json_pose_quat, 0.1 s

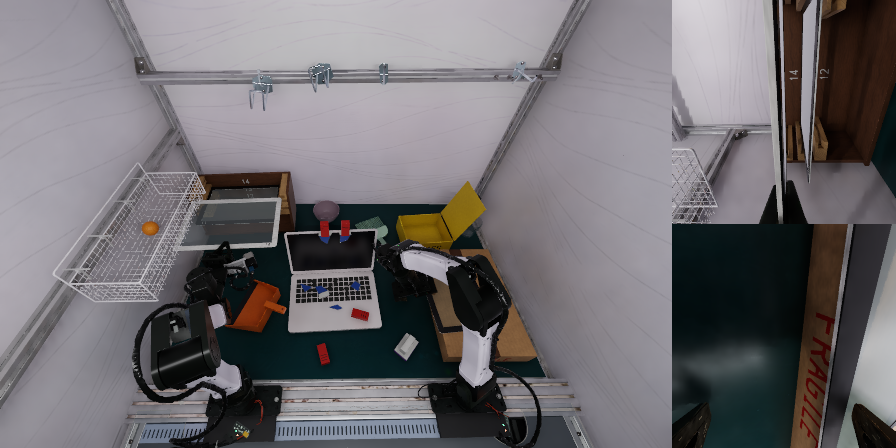R 291 -231 43, -1 -50 -87, 2 -87 50, 92. L 401 406 191, 100 4 2, 1 5 -100, 5. Camera -134 52 890, 66 0 -75, -1 -100 0
{"right": {"position": [0.291, -0.231, 0.043], "rotation": [0.259, 0.966, 0.008, -0.009], "gripper": 0.092}, "left": {"position": [0.401, 0.406, 0.191], "rotation": [0.525, -0.495, 0.497, -0.482], "gripper": 0.005}}

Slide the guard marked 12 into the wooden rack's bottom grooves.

{"right": {"position": [0.292, -0.221, 0.044], "rotation": [0.229, 0.973, -0.004, -0.017]}, "left": {"gripper": 0.000}}
